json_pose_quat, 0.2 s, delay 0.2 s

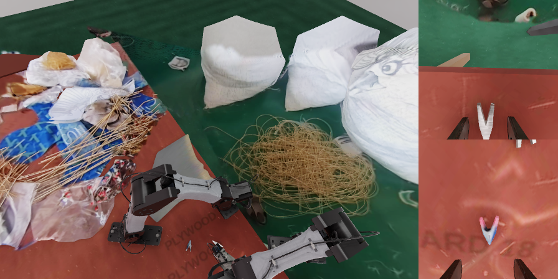R -113 -76 54, 0 0 -100, 71 -70 1, 50. L 133 -35 16, 10 -12 -99, -77 -64 0, 40. Camera -147 28 940, 56 3 -83, 8 -100 2
{"right": {"position": [-0.113, -0.076, 0.054], "rotation": [0.003, 0.923, 0.384, 0.001], "gripper": 0.050}, "left": {"position": [0.133, -0.035, 0.016], "rotation": [0.032, 0.903, -0.423, 0.072], "gripper": 0.040}}

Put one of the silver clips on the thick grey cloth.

{"right": {"position": [-0.109, -0.073, 0.043], "rotation": [0.005, 0.923, 0.385, 0.001], "gripper": 0.044}, "left": {"position": [0.133, -0.035, 0.014], "rotation": [0.033, 0.903, -0.422, 0.073], "gripper": 0.019}}
